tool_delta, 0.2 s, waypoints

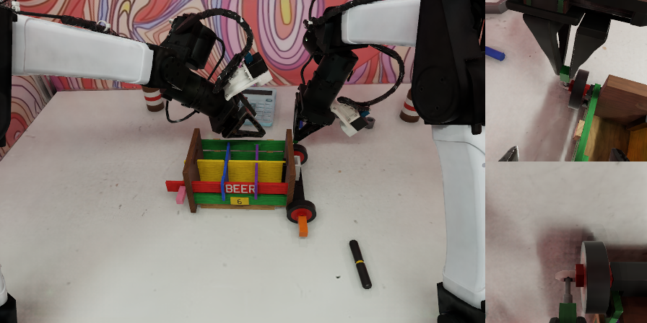R 109 422 543, -33 94 2, -6 0 -100, 10. L 13 373 520, 76 63 18, 22 0 -97, 59. Camera 495, -2 68 74, 100 3 0

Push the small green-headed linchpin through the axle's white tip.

R503500504500501499490 L500500500500500500501
